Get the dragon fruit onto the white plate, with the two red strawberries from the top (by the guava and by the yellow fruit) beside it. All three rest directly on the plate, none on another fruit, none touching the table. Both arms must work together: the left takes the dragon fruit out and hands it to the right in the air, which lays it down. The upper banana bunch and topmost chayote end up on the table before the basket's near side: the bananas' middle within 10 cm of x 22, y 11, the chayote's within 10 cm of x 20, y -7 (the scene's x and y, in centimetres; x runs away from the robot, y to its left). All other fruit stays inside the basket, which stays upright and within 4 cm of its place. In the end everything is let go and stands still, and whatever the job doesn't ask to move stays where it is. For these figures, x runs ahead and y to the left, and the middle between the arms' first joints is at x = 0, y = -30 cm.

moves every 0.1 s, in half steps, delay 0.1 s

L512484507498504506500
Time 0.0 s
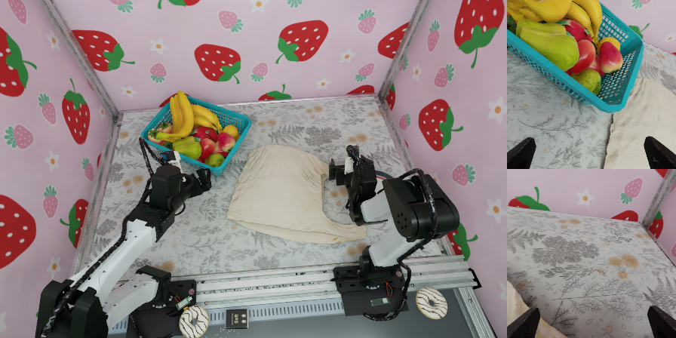C557 R573704389505526596599483499092 L448689365520554582591458505092

L523466513495506512500
L536436540488510529500
L542408567487512543500
L516424603478506559495
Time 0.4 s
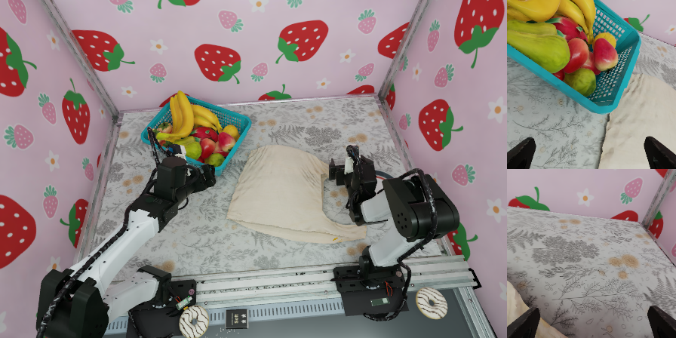C557 R573704389505526596599483499092 L454681371520560577594466503092

L485460619468500572495
L450508625459496576490
L430530622455496575490
L409542613456496569490
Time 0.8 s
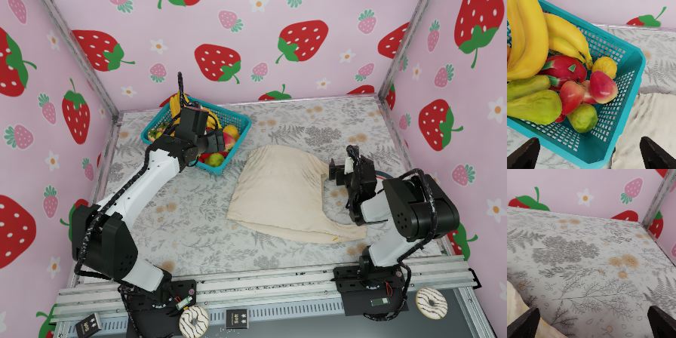C557 R573704389505526596599483499092 L455676395500574567600496504080

L407540611456498563493
L414540591459500556500
L421538575459502550500
L435534542464504540500
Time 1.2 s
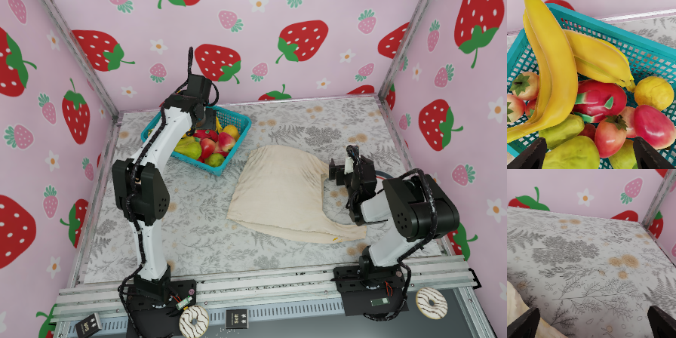C557 R573704389505526596599483499092 L444682417480582554598521504074

L447524523468504532500
L458516493474502525500
L471508482481500517500
L476508470483500513500
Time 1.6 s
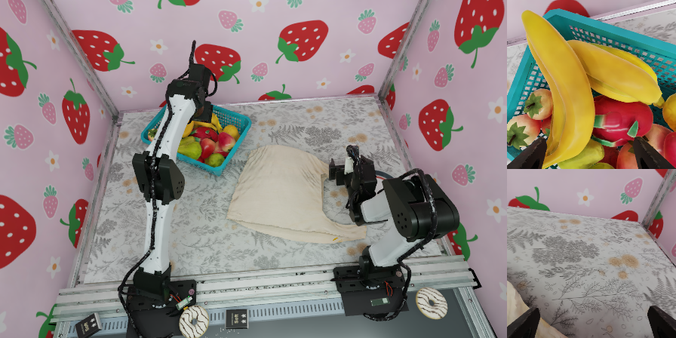C557 R573704389505526596599483499092 L440685423473585546595530500074

L481502481489498511500
L483502489493498510500
L482500493495498510500
L486504493496498508500
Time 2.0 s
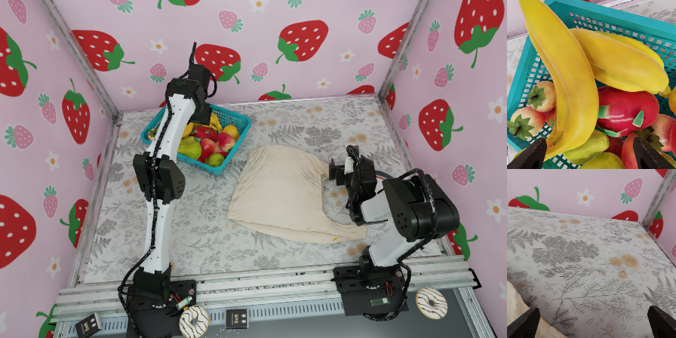C557 R573704389505526596599483499092 L439685421471585543595533499074

L490502497
L494502500
hold
hold
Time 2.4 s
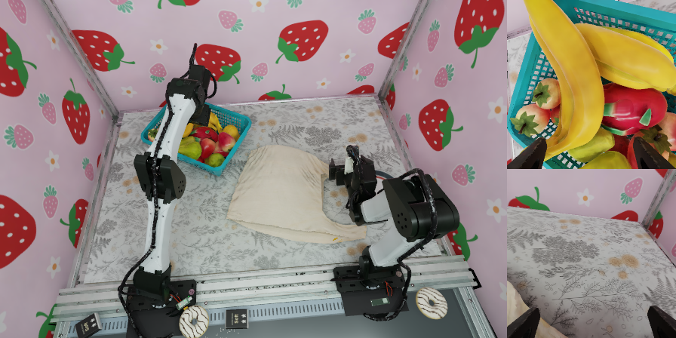C557 R573704389505526596599483499092 L438685420469585542594535499074

hold
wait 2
L496514506
L491526511
L485540521498500498500
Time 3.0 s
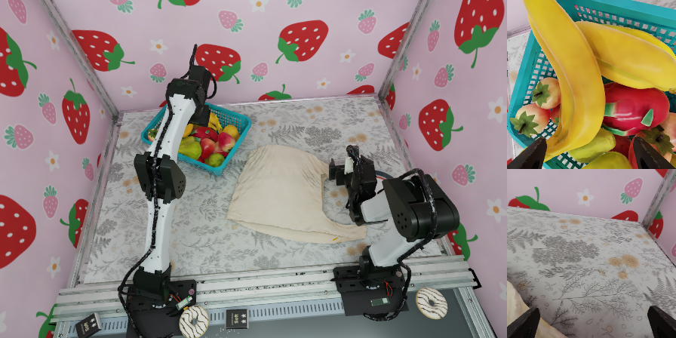C557 R573704389505526596599483499092 L437689420468586540593536498074

L482540533
L484544539504500496500
L488556539500500496500
L494556532
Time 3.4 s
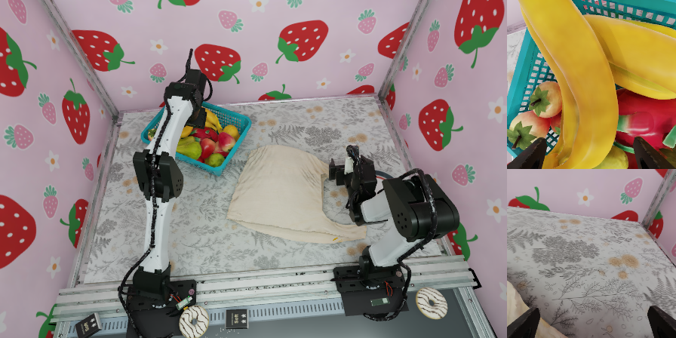C557 R573704389505526596599483499092 L432694424467586539593536500074

L500544528
L507518520502502496500
L511500517506502494500
L511500513504504494495
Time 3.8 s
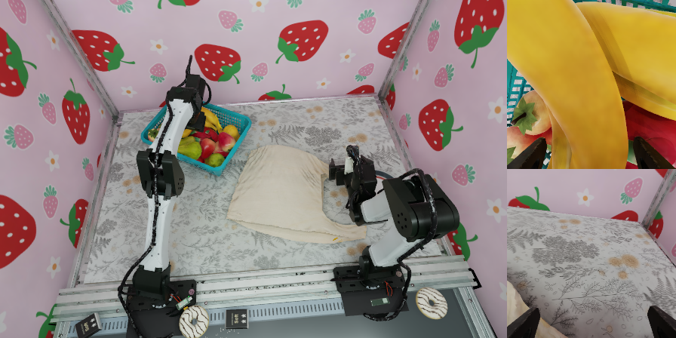C557 R573704389505526596599483499092 L431700426466586538593537500074

L510502507502504496495
L510500507502502496490
L510498507502502494490
L512498505502502494490
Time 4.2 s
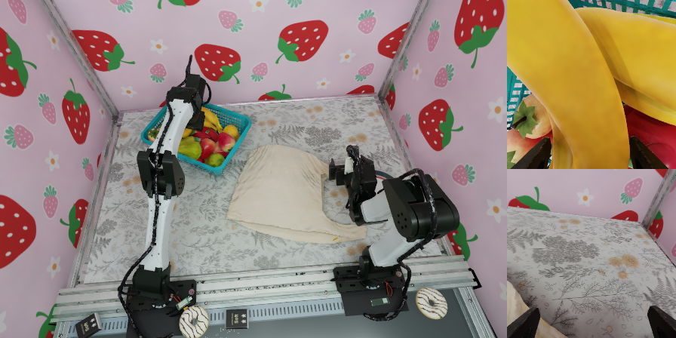C557 R573704389505526596599483499092 L430700427466586538593537500061

L512500505502502494490
L510500505502502496490
L508500504500502496490
L508500502500502496490
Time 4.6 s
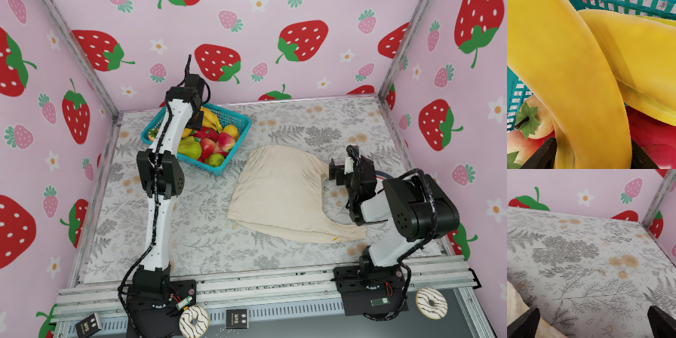C557 R573704389505526596599483499092 L430699427466586538593537500055

L506504502500500496490
L504514500498500498490
L502514500498500500490
L500514500498500500490
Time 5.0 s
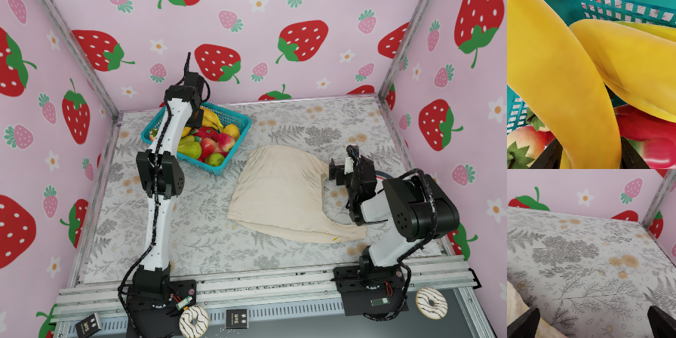C557 R573704389505526596599483499092 L431698427467586540593536500044

L500514500498500500490
L500514498496500500490
L500514496496500500490
L500514496496500500490
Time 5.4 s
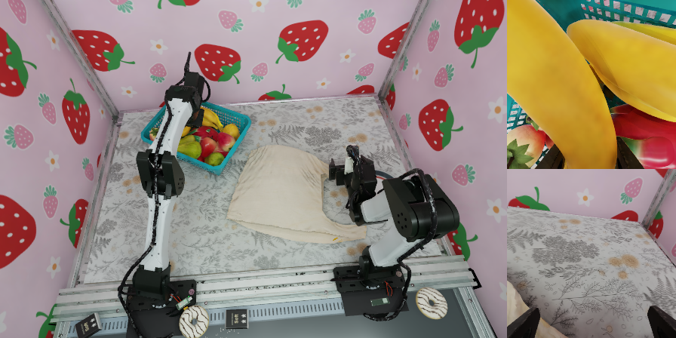C557 R573704389505526596599483499092 L431698428467586540593536500039

L500514496496500500505
L500496496500500500500
L500480496504500500500
L500462496508500498500
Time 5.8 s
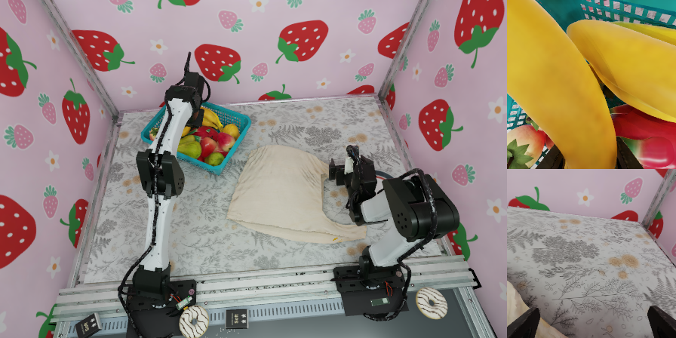C557 R573704389505526596599483499092 L431698428467585541593536500039

L498446498512500499500
L498416498518500499500
L498386496524500499500
L496360470524498501500
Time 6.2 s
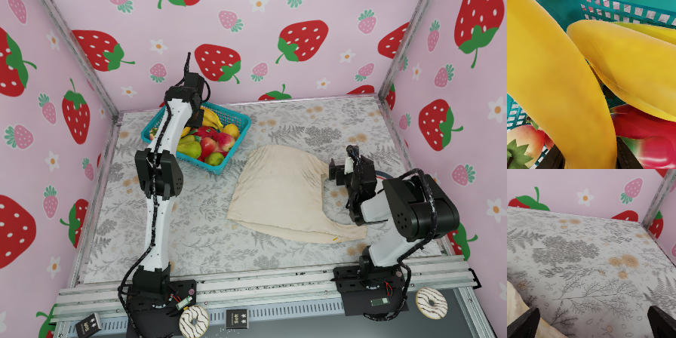C557 R573704389505526596599483499092 L431698428469585541594534500039

L493338445524496505500
L488328401515492515500
L486330371509490521500
L474356342496486528500
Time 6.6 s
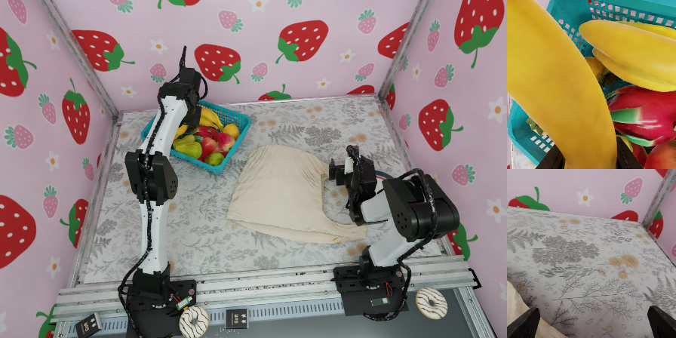C557 R573704389505526596599483499092 L432683417468585543594535500039

L460378329488482533500
L437418324482476537500
L421446321477472541500
L404480324475468543500
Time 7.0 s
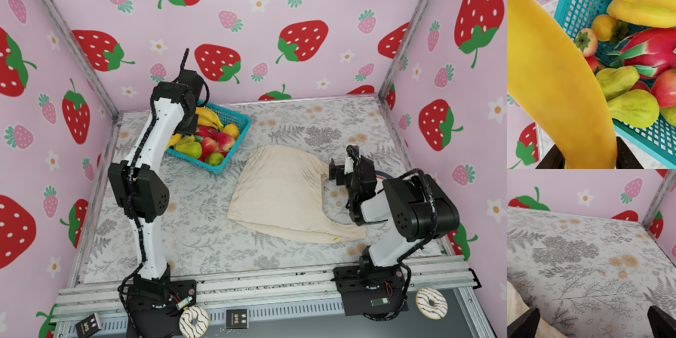C557 R573704389505526596599483499092 L429676392457585530589545501039

L398496336477466543500
L393514351479464541500
L390524365480462539500
L385532379482458539500
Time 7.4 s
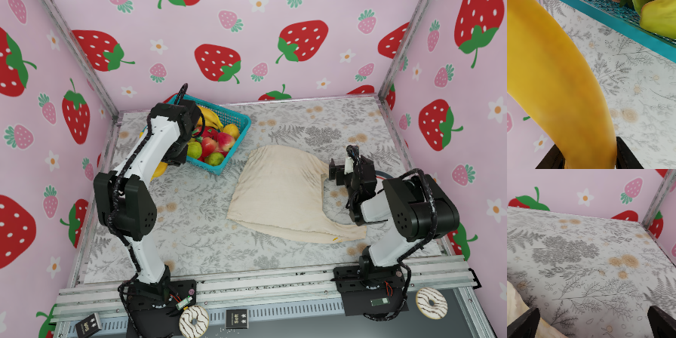C557 R573704389505526596599483499092 L417686368443582506582557503039

L385538387480458537500
L396534404484460535500
L407528418486466531500
L425510441492474528500
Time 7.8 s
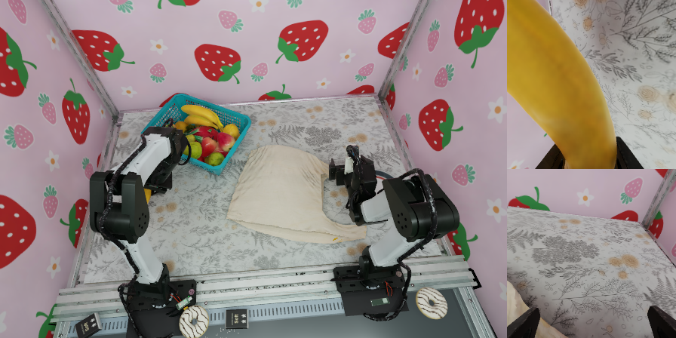C557 R573704389505526596599483499092 L403699351438576480575565512039

L439502456492482526500
L457486475495492524500
L469476486495498522500
L474466492495502520500
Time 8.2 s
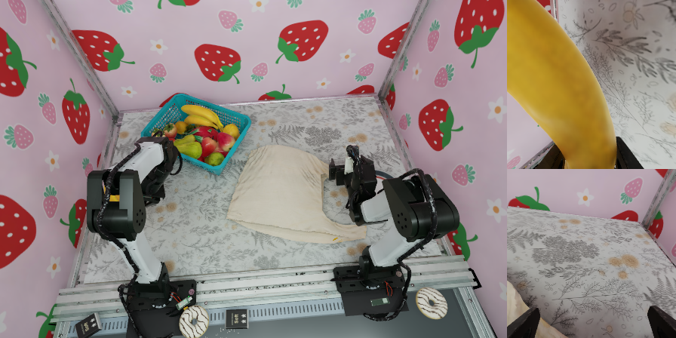C557 R573704389505526596599483499092 L399704347438573473572567518039

L475464490495504518500
L475462490495504518500
L475462490493504518500
L477464489493504518500
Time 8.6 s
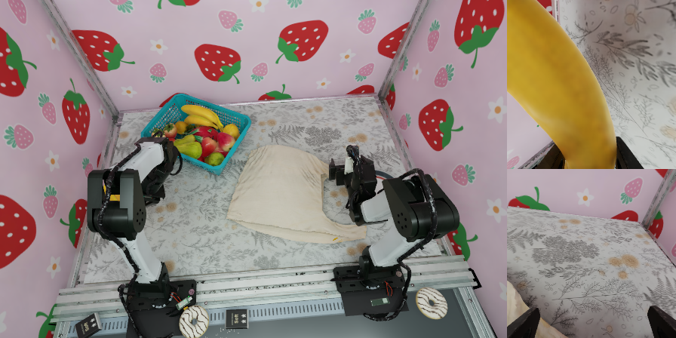C557 R573704389505526596599483499092 L398703347436572473570569518039

L483468491493504514500
L488474493495504510500
L492480498500502506500
L496488500
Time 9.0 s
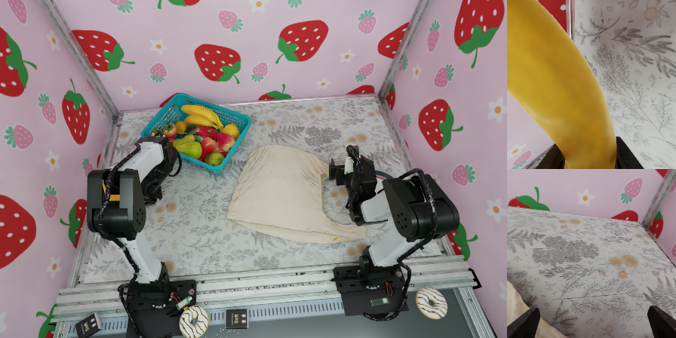C557 R573704389505526596599483499092 L396700346432567471566573514039

L500492502
L502496502
hold
hold
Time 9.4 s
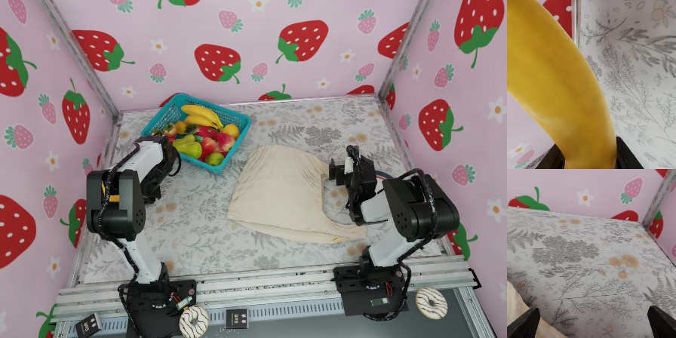C557 R573704389505526596599483499092 L395699346431567472566574515039

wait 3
L502522500
L502542500
L502564500
L502582498
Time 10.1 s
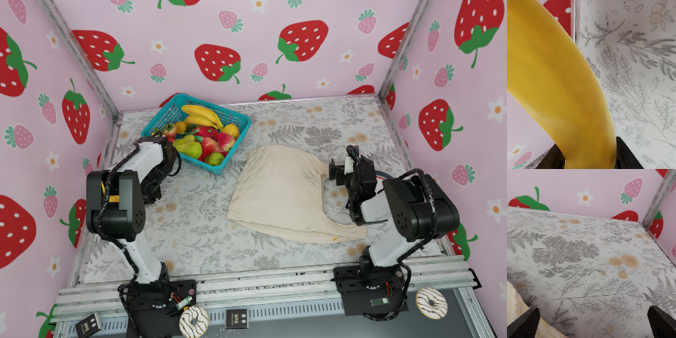C557 R573704389505526596599483499092 L395702346431567473566574516039

L502580500
L502574502
L502552502
L500536502
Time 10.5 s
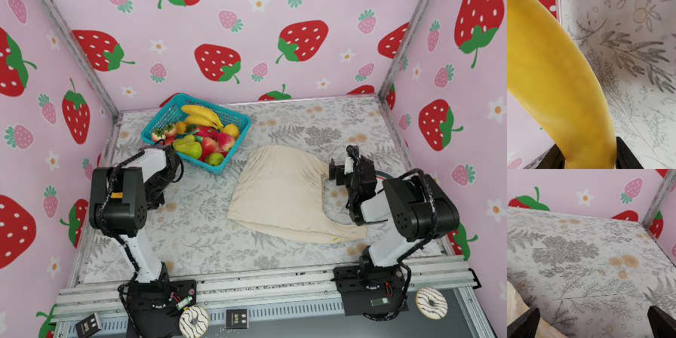C557 R573704389505526596599483499092 L396710346431567473566574516039

L500526498496500498516
L500524494494500500516
L500524492492500500511
L500524492492500500500
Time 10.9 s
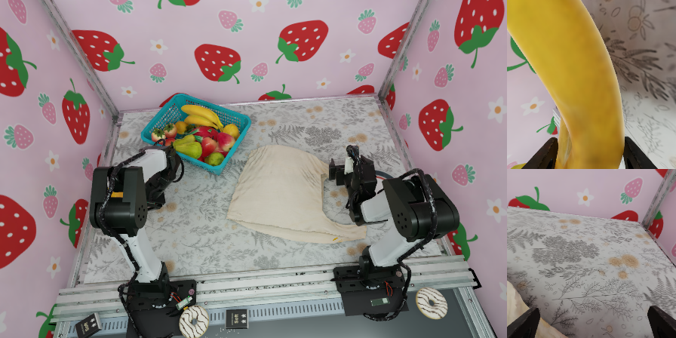C557 R573704389505526596599483499092 L396710346431568474566573517054

L500520492494500500500
L500514494
L500506498
hold
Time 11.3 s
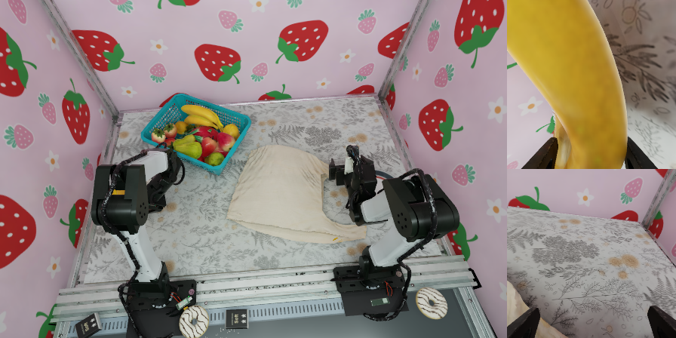C557 R573704389505526596599483499092 L396713345431567472566574515054

hold
hold
hold
L518484505
L533468512
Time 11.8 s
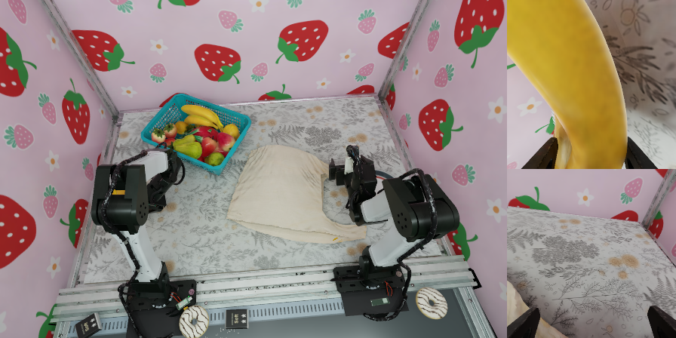C557 R573704389505526596599483499092 L396713346431567472566574516054

L553436521506500500500
L569412526512500501500
L561388524532504500500
L547372521550510497500
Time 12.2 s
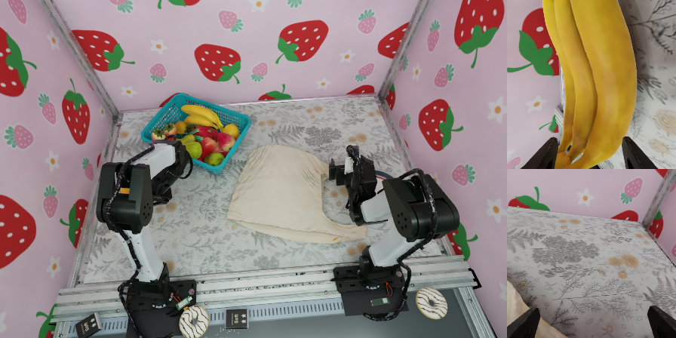C557 R573704389505526596599483499092 L404704352429567479565574518054

L546382541547530479500
L552398571536552466500
L564430600517572457500
L575456615505586452500
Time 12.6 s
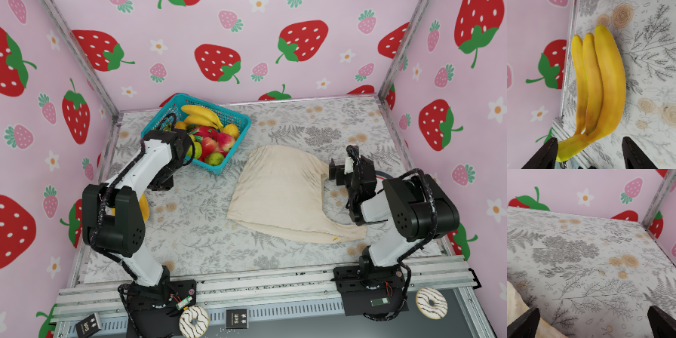C557 R573704389505526596599483499092 L409688359436577506576562520054

L583462621503594450500
L587458625505600450500
L586450627511602453500
L590450632515606453500
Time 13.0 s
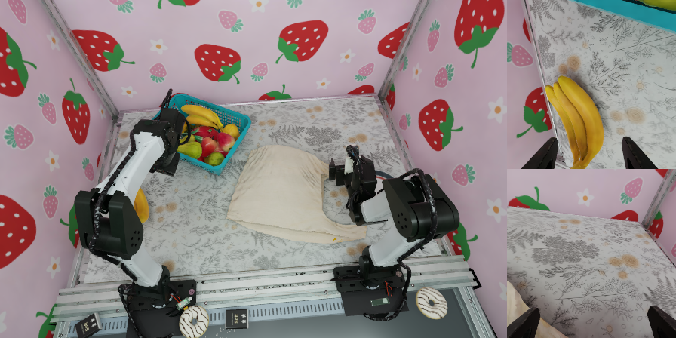C557 R573704389505526596599483499092 L418685374462589525589543483054

L596456630519608457500
L600456628523610457500
L607456623528608460538
L609454619534608460538
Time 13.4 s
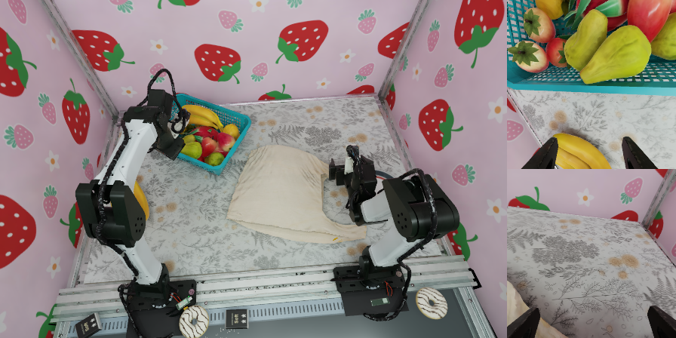C557 R573704389505526596599483499092 L428683391495593536579526445072

L610458607538602464520
L610460595540596464500
L612472577542588468500
L610480565542580468500
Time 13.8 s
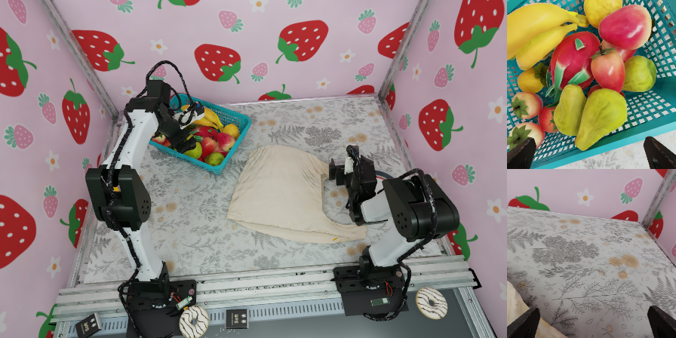C557 R573704389505526596599483499092 L441686403525589539554520418092

L604494544538566474500
L598508528534554476500
L589514511527542482500
L582510507525534483500
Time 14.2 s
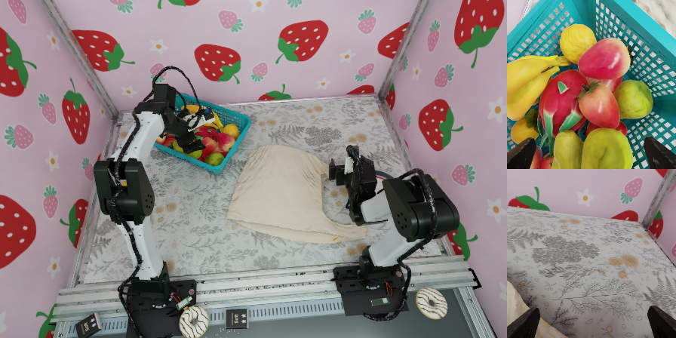C557 R573704389505526596599483499092 L450693405540584536536522409092

L563486514525524485500
L545466521525516485500
L537454524523514487500
L533452520521512487500
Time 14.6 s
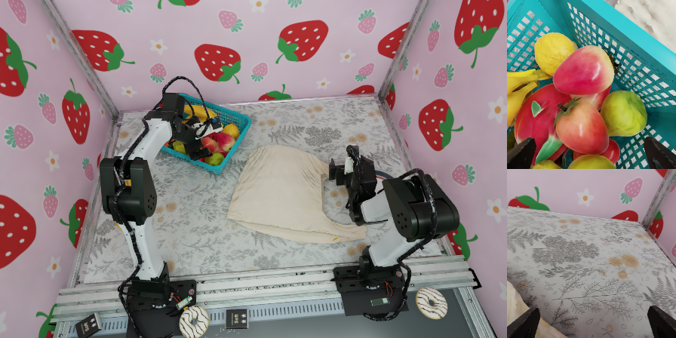C557 R573704389505526596599483499092 L454697404542583536532524408092

L533454516519512487500
L533454516519512487500
L529458514517512489500
L521462509515508491500
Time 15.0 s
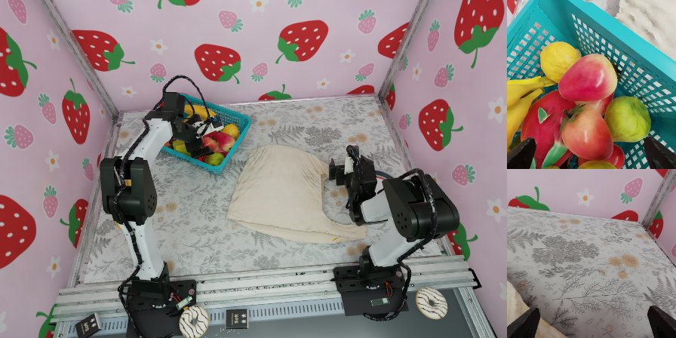C557 R573704389505526596599483499092 L456696406546580538530526408092

L514468507510506495500
L506474506508502496500
L502480502
L500484502
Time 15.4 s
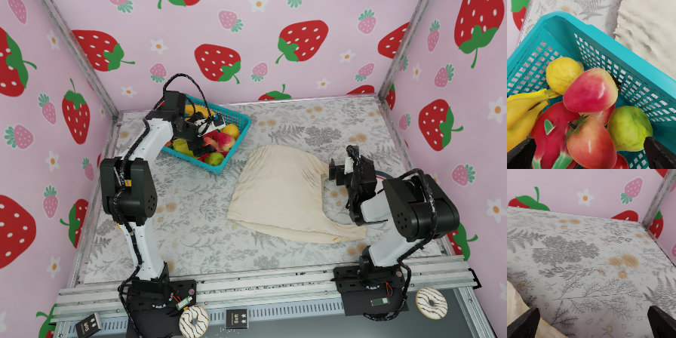C557 R573704389505526596599483499092 L458693406549577539528529408092

L498490502
hold
hold
L498504498
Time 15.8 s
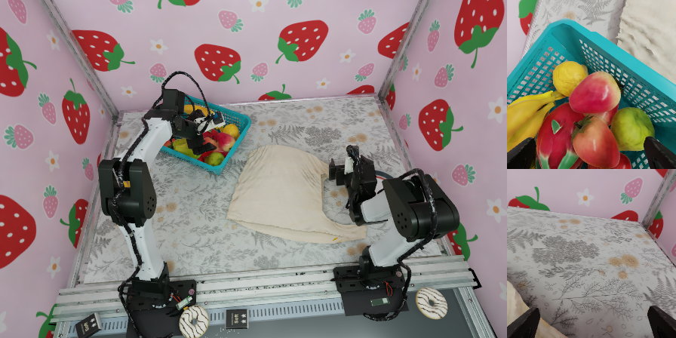C557 R573704389505526596599483499092 L458691407550577541528530409092

L498506498
L498506498
L498506498
L498506498
L498506498
L498506498
L498506498
L506522506
L513538513500500500500
L525562522500500498500
L530590530
L534608536494498498500
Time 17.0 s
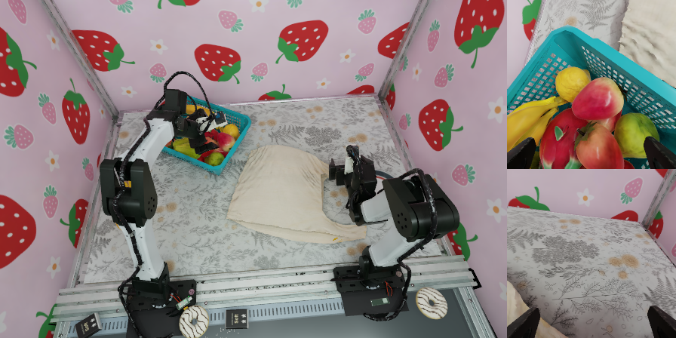C557 R573704389505526596599483499092 L462693409551575543527533410092

L536610538494496498500
L530590534494496498500
L524570530
L511550521
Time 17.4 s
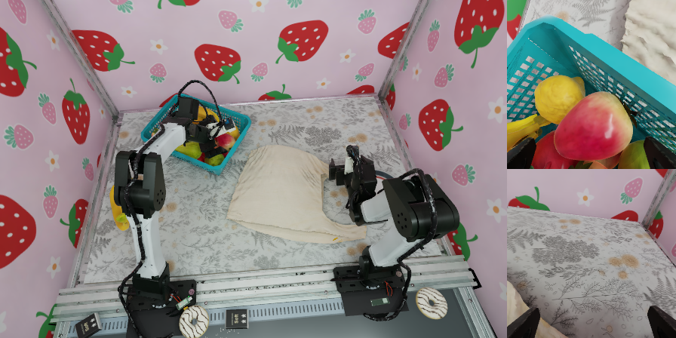C557 R573704389505526596599483499092 L467705413552575540526531408092

L503534518
L499524516500494502495
L499524512500494502495
L497524512498496502490
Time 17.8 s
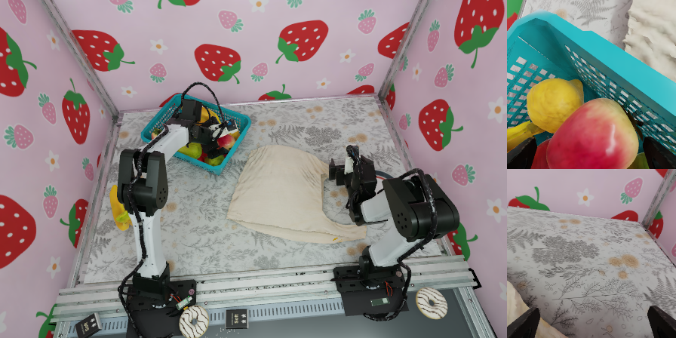C557 R573704389505526596599483499092 L468706414552575541527531409088

L500524508498496502490
L498526506496496502490
L498518506498498500490
L498508504500498500490
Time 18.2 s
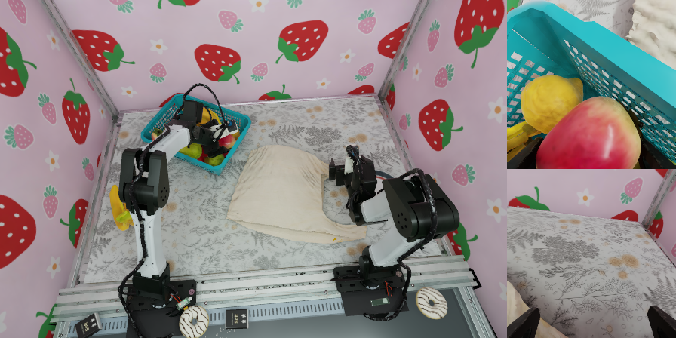C557 R573704389505526596599483499092 L468709414551576541528530409075

L498502502500500500490
L498502500500500500490
L498502500500500500490
L498502500500500500495
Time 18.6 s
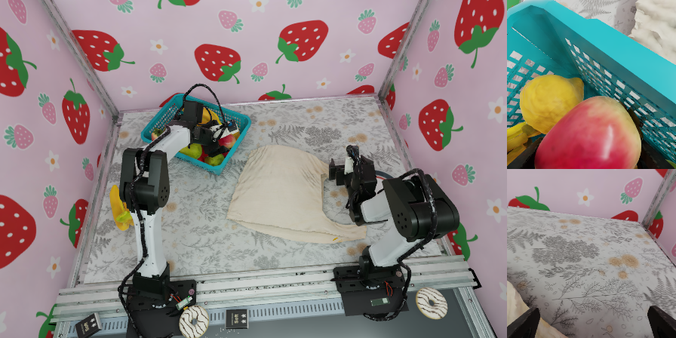C557 R573704389505526596599483499092 L468709415551575541528531409073

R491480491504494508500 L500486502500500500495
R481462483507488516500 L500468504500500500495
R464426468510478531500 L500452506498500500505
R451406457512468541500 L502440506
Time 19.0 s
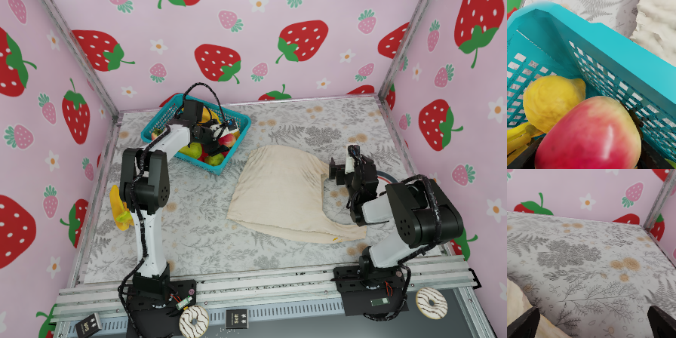C557 R571698388500522598599488502092 L468706416551575542528531409073

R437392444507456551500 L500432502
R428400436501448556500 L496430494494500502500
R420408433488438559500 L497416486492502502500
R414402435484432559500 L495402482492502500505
